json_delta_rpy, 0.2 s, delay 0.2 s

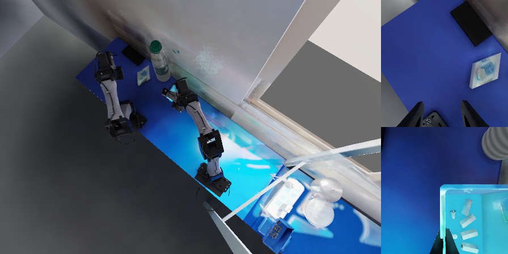R 202 111 118, 0 46 -89, 98 17 9, 3. L 113 461 182, 29 38 -88, 79 -62 -1, 49. Camera -108 -222 1348, 19 14 -97, 60 -80 0

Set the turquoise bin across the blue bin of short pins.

{"right": {"position": {"x": 5.0, "y": -35.3, "z": 16.8}, "rotation": {"roll": -0.1, "pitch": 0.0, "yaw": -7.0}, "grip": 0.00}, "left": {"grip": 0.54}}
